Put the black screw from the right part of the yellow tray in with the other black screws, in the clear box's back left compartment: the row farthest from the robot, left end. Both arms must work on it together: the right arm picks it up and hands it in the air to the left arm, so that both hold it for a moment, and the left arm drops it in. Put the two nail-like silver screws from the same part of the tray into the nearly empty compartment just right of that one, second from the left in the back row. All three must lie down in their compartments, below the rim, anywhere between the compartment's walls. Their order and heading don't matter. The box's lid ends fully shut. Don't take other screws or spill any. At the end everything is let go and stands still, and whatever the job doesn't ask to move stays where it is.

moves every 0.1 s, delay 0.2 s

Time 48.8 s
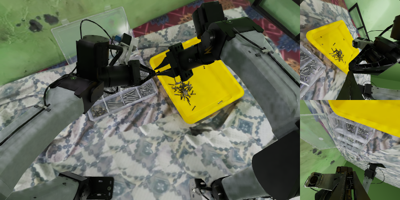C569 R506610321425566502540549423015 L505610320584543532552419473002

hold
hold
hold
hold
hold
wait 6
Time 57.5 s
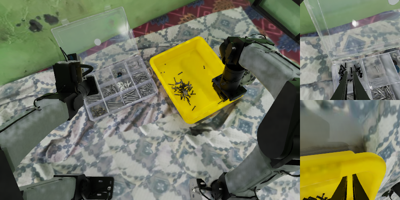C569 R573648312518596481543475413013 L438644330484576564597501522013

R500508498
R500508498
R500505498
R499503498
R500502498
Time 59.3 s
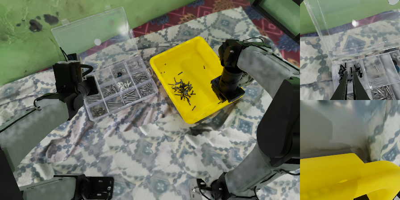C569 R573651312518596481544475414010 L438644330485576564597501522013

R499501499499500500495
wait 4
R499501500500500501506
hold
hold
hold
R492483513506498500500 L496477509506499500500
R484466527513495500500 L493455517513498500500
R475458530515490499500 L486451514515501498510
R465452528514486498500 L482451509515504496510
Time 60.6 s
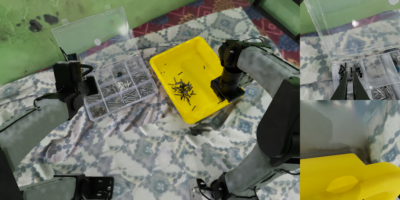C569 R573651312519597482544475414003 L438644330484575564597501523013

R462451521512484497500 L481461502512508495506
R464452520512483496500 L485469498510511495511
R465453518511483496500 L489474495509514494511
R466453517511483496500 L491477493509514494505
R463455517512482497500 L492479493509515493511
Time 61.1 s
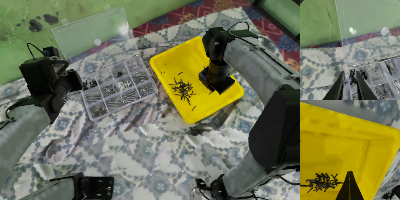C569 R558640319524597494561480423003 L427631331491566575598491519033

R460457516512481498500 L493480494509516493511
R464461513511483499500 L496482496509515494506
R462467512512483500500 L501483503510516494505
R460472511512482501500 L502486509512516494505
R464474509511483502500 L502488511511513494500
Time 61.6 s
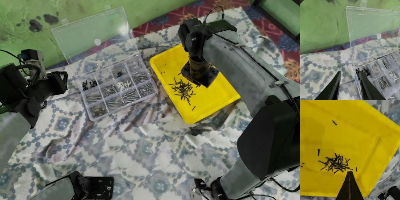C569 R544633322526596505576482438003 L420626328506559581598481506046

R461475510512482503500 L503493514510513493505
R458475511512481504500 L503493519511512493505
R462476508511483503500 L502494518510511494500
R459476507511482503500 L501493518510511494505
R457477509511481504500 L499490521512511493505
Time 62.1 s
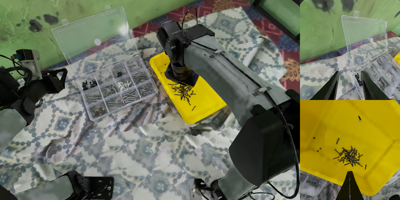C569 R529632324522596517589487456003 L419628333521547586596474491052

R461477508510483504500 L499490519511509494500
R459478508510482504500 L500493518510509492505
R455479509511481504500 L500493519510510491500
R458480508510482504500 L499494517508509491500
R456481507509481504500 L499496517508509491500
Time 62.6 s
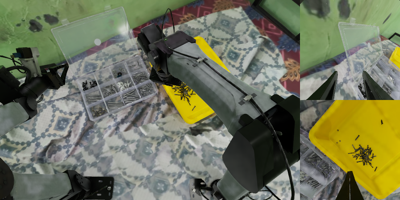C569 R515631326515595529597493475003 L418628341532533589593471477060

R454483509508480504500 L499494519510510491500
R457484509508482504500 L498495517508509492500
R453487506507481504500 L500498511504508492506
R451488506507480504500 L500495509504507493506
R454487505506482504500 L499493509504505495500
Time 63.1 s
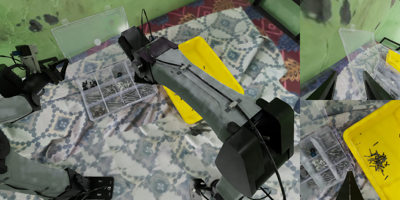C569 R501630328505592538600496497003 L417629347543520588588467465063

R452487504506480504500 L499494506502503496500
R449486505506479505500 L499495504501502497500
R453485505506481505500 L498494504
R451486503506480505500 L498495504
R448486503506478505500 L497495504
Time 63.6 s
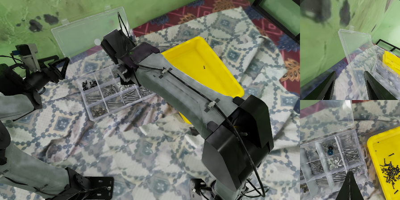C569 R488631330496590543599497517003 L418629348546516587585465461066

R452486502506480505500 L497494504
R450490502505480505500 L498495503
R448492503505480505500 L498496503
R451493503505482505500 L498496503
R452498501504482505500 L498497503
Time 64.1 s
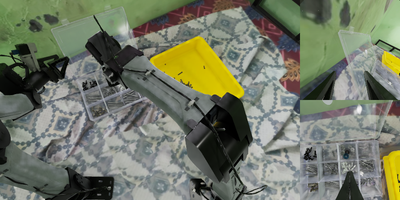C569 R471632333483587546592497539003 L418628348547516587585464461066

R452501501504483505500 L498497502
R453501502504484506500 L498497502
R460504500503487505500 L498497502
R467503499502490505500 L498497502
R473500499502492505500 L498497502
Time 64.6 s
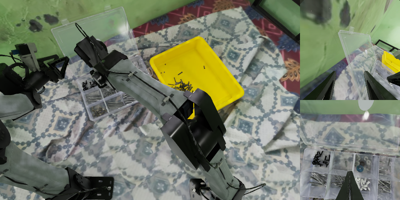C569 R458640335474586545584497554003 L418628348547516587585464461066

R475496499502493505500 L498497502
R476493499502494505500 L499498502
R478489498502495506500
R480490498502495506500
R481491498502496505500
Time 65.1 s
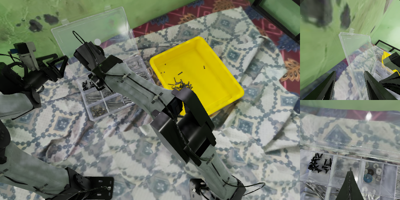C569 R455645336472586544582497558003 L417628349547515587585464460066

R483495497501496504500
R483498496501496504500
R483496496501496504500
R485493495501496504500
R486493494500496504500
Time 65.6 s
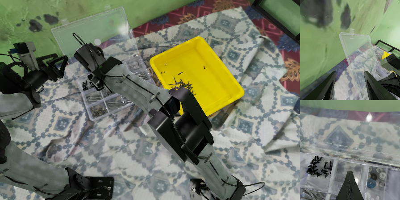C569 R453646337471585545581497558003 L417628349547515587585464460066

R486493494500496504500
R487493494500497503500
R487493494500497503500
R487493494500497503500
R487493494500497503500
R487492494500497503500
R487492494500497503500
R488492495500497503500
R489492496500497503500
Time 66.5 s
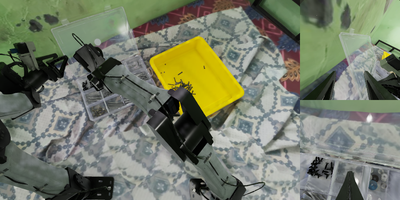C569 R453647336470584545581498559003 L417628349547515587585464460066

R489492496500497503500
R489492496500497503500
R489492497500498503500
R489492497500498503500
R489492497501498503500
R490491496500498503500
R490492496500497503500
R490492496500497503500
R490492496500498503500
R492494497500498503514
R494496498500498503512
R496498498500498503506
R496499498500498502500
R498500496
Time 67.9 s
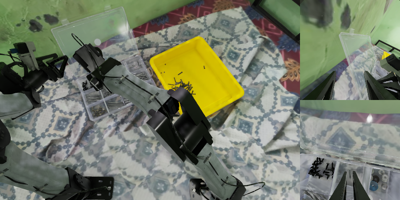C569 R452646337469584545581498559015 L417628349547515587585464460066

R498498497
R498498497
R498498497
R498498497
R498498497
R498498497
R499498497
R499498497
R500498497
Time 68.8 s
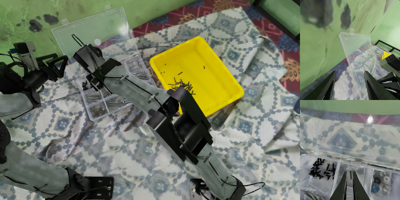C569 R451647337468583545580499560014 L417628349547515587585464460066

R500498497
R500498497
R500498497
R500498497
R500498497
R500498497
R500484502501500503500 L505502503500500500509
R500469507504500505500 L510503507500500500509
R500455512506501507500 L514505510
R500454513507502507500 L513504509
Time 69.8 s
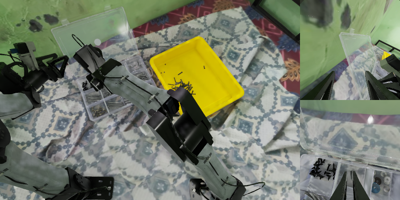C569 R451647336467583544580500561014 L417628349547515587585464460074

R512451508506504505507 L514503510
R525452503504507503507 L514502511
R536454499503509502500 L517503512
R540456500503511502507 L515498509500499504500
R543460500502513501507 L510492505501499506500
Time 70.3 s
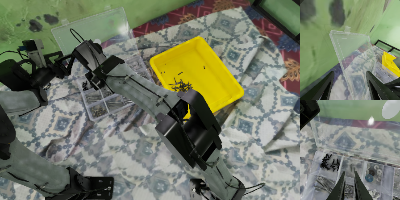C569 R455637333465582545580501561021 L424629353549514586584465458074

R543463500502514500500 L507485503504500509500
R545466501503514500505 L506473500508502514500
R547467503503515501505 L507463497511503518500
R548469503503515501500 L507457495514504520500
R549472504504515501505 L507458493515504521500
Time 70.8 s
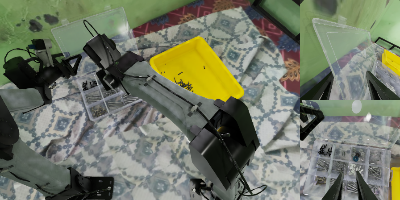C569 R471628328472585545585500553032 L427629353550520584585467458074

R550475504505515501505 L507463490514505522500
R550477504505514501500 L508465488514505522500
R550478504505515501505 L508467485515506522495
R550477505505515502505 L508469482514506522495
R550477504505515502500 L509474479513507521500
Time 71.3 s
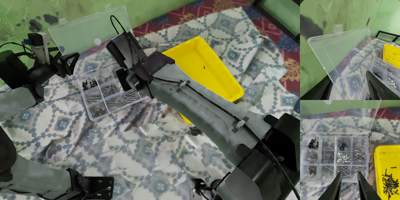C569 R487624326478585547590500543037 L429621350550522584587488452074

R550478504505514501505 L510479477513507521492
R550479503505514501505 L510483475512507521495
R550481502505514500500 L509486473511506520495
R551482501504514500505 L509487472511507521492
R551482500504514500505 L509489471511507521495
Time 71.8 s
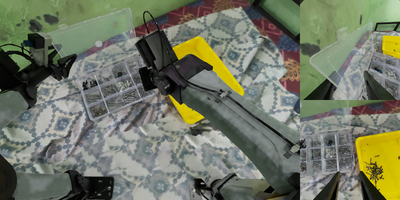C569 R507620324483584551595501530045 L431614343550525583582514445064

R550482500504513500500 L509491471511507521500
R550482499504512500505 L510495471511507520493
R549483499504512499505 L510498470511507520495
R548484498503511499500 L510500470510507520500
R547484497503510499500 L510503469510507520495
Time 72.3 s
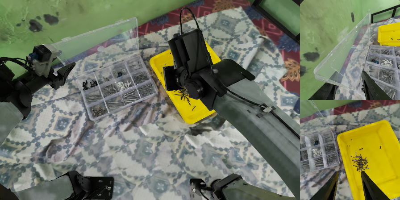C569 R526616322491584554599501515055 L434612333550529581573537442052

R547485497503510500500 L509505470511507521495
R543485497503509500500 L509506472510506520500
R535487498503507499506 L510511469510507522495
R528488499502505499506 L510515466510507524495
R518491500502503499500 L509523465510508526500
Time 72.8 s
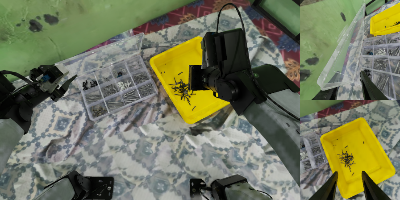C569 R543613320499583556600500502057 L438614323550533580557557441046

R511491501502502500500 L508528466511508527500
R506492502 L505523475509506521500
R506492502502502500500 L504525479507505519500
R507492502502502499500 L503525481506504518500
R507492502503503499500 L503527481506504517500
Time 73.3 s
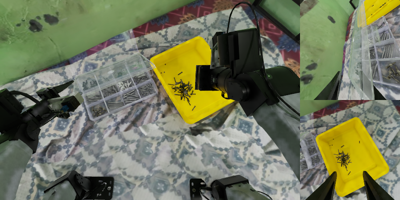C569 R546613319499583555600500502060 L441622312549537579534575443044

R507491503503503499500 L501519486506503513500
R507491503503503499500 L500516490505502512505
R506491503503502500500 L500515491504502511505
R506491503503502500500 L501516491503501510500
R506491503503502500500 L501514492503501509500
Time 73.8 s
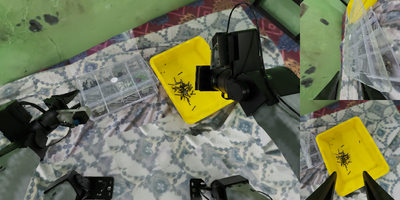C569 R546613319499584555600500502060 L442629308547540578521581446047

R507491503503503499500 L501513492502501508500
R507491503503503499500 L501511493502501506500
R507491503503503499500 L501511494502501506500
R506491503503503500500 L502512493501501506500
R506491503503503500500 L502512493500501505500
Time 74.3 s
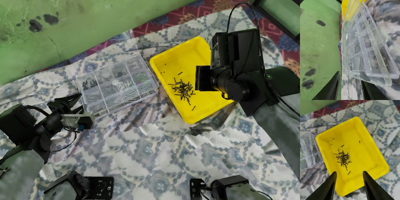C569 R546613319499584555600500502060 L442633306545542579512585449048

R506491503503503500500 L502510494500501504500
R506491503503503500500 L502508495
R506491503503503500500 L502508495
R506492503502502500500 L502507495
R504493503 L502507495
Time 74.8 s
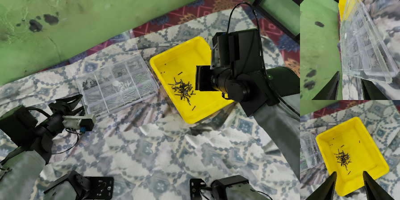C569 R546612319499583555600500502060 L442634306544543579508586449048

R502494503 L502506495
R501494503 L502507495
R501494503 L502506495
R501494503 L502506495
R501494503 L502506495
R501494503 L502506495
R501494503 L502506495
R501494503 L502504496
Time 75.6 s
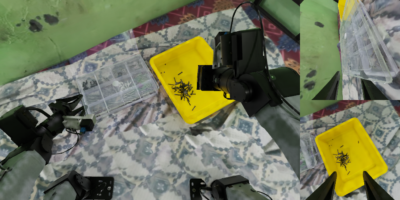C569 R547612319499583555600500501060 L442635305544543579507586449048

R500494503 L501501498
R500496502
R500497502
R500498502
R500498502
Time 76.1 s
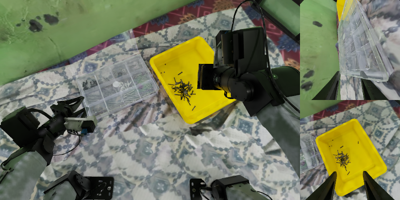C569 R547611319499583556600500500060 L443636305544544578507585448048

R500498502
R500498502
R500498502
R500498501
hold
hold
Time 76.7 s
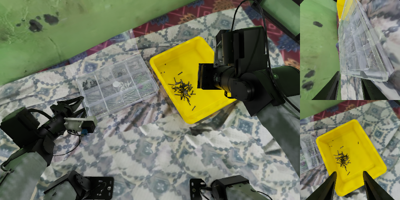C569 R547611320499582557600500500060 L443636305544544578507585448048

hold
L495500498499497499500
L491501496498494498500
L489501495497493497500
L493503496496494497500
L493503497496495497500
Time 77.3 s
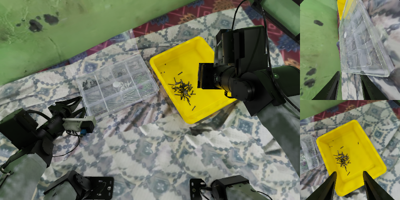C569 R547611320499582557600500500060 L441635304542543580508586449048

L492503496496494497500
L490503496496493497500
L490502496496493497500
L491504496495494497500
L493504498496495497500
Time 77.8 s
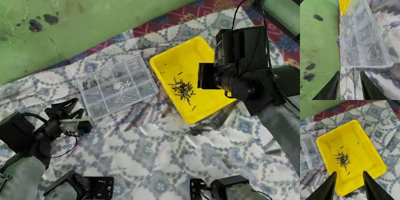C569 R547611320499582557600500500060 L438635303538544581513585448048

L495502500497497498500
L496502500497497499500
L496502500498497499500
L496501500498497499500
L497501500498498499500
L497502500498498499500
L497502500498498499500
L497502500498498499500
L497502500498498499500
L497502500498498499500
L497502500498498499500
L497502500498498499500
L498501501
L498501501
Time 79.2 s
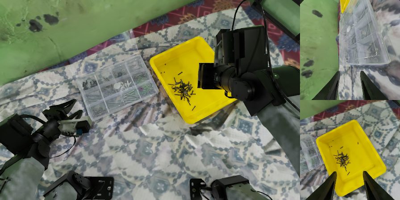C569 R547611320500582557600500500060 L437636302535546582517583447048

hold
hold
L500496501497500500495
L501491501495500501495
L501482505494500504492
L502475508495501508492
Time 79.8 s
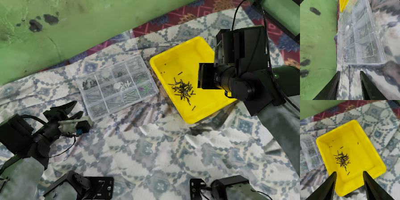C569 R547611320500582557600500500060 L437637300536550579521578441044

L513481507494501508492
L522490505493500508492
L525501503492499506492
L519506503493497505492
L512507502494495504492
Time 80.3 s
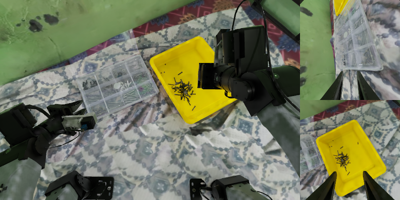C569 R547611320500582557600500500060 L445633301536560571511573433029

L505510502497495503492
L501512501499496502492
L501515499498498501492
L503514498498500500492
L503513499498500500494
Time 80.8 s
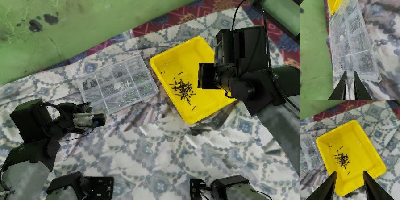C569 R547611320500582557600500500060 L448636302530565570512570430014

L504512499499501500495
L504512499499501500495
L504511498499501500495
L504509498
L504506498
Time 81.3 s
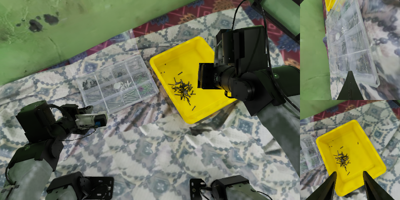C569 R547611320500582557600500500060 L447640302530565570513570430000

L504504499
L504504498
L504504498499502501506
L504504498
L504504499
L504504499
L504504498
L504504498
L504504499
L504504499
L504504498
L496484507506499502500
L488464515513497504500
L482456514509493500518
L476455511503489495518
